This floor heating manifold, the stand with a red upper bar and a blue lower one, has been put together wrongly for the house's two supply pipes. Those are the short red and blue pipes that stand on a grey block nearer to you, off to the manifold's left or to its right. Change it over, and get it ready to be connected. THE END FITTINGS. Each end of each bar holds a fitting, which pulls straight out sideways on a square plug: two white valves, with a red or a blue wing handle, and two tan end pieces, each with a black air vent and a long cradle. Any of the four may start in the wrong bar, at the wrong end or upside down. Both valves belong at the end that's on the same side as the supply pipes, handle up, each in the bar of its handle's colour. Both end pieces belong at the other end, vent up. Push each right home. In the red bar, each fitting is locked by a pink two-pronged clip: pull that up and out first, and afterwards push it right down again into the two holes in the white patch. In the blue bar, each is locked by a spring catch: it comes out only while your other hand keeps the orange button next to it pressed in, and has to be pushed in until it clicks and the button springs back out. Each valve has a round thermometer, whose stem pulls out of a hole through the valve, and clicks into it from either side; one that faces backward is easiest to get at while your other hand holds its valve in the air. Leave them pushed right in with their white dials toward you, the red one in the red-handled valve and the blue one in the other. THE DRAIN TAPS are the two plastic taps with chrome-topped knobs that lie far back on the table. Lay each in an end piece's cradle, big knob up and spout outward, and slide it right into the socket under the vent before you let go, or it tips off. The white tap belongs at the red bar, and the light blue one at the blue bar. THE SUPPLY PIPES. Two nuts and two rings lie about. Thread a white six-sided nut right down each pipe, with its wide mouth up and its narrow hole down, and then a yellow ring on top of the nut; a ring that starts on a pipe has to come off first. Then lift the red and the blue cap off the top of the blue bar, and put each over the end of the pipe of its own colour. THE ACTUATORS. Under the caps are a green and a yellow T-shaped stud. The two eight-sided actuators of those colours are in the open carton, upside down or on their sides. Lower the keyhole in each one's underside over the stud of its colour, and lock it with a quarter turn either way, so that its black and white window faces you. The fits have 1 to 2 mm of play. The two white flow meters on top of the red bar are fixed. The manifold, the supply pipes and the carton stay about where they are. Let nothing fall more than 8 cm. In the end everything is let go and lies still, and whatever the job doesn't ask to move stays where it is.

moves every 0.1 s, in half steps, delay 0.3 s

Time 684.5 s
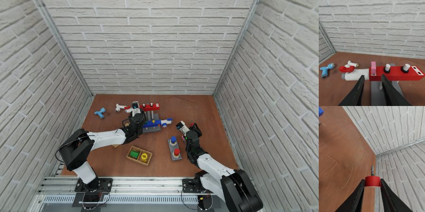C550 R554686366528525593551415508032 L461671391486518597599500514034

L509494530503504498500
L507496519503502498500
L509494511
L512494509
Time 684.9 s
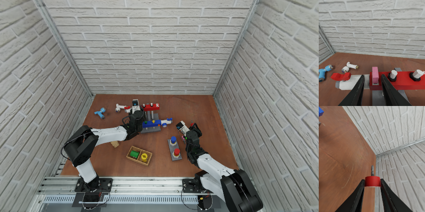C550 R554686366528525593551415508032 L461673397486519597599501514034

L511494507
L511494507
L510496508
L510496508
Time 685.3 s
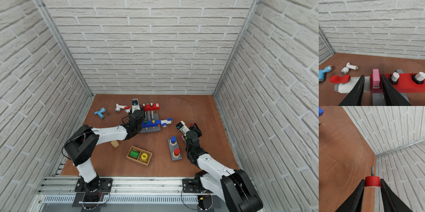C550 R554686366528525593551415508032 L461673397487518597599501513034

L508498505
L504498502
hold
hold
hold
